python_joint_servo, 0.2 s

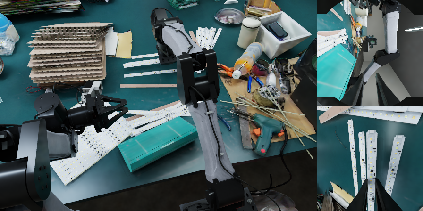R joints 3 149 138 -56 13 96, 593 -196 40, 39 -19 -90, -91 7 -41, 17. L joints -1 95 30 68 83 -94, 290 19 184, 9 -100 -1, 2 -1 100, 28. Camera -108 7 717, 57 -13 -81, -23 -97 -1
right.servo_j([0.049, 2.605, 2.417, -0.976, 0.220, 1.675])
right.gripper.move(0.017)
left.servo_j([-0.025, 1.663, 0.528, 1.193, 1.455, -1.636])
left.gripper.move(0.028)

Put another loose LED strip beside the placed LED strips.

right.servo_j([0.049, 2.621, 2.398, -0.958, 0.221, 1.681])
right.gripper.move(0.011)
left.gripper.move(0.029)
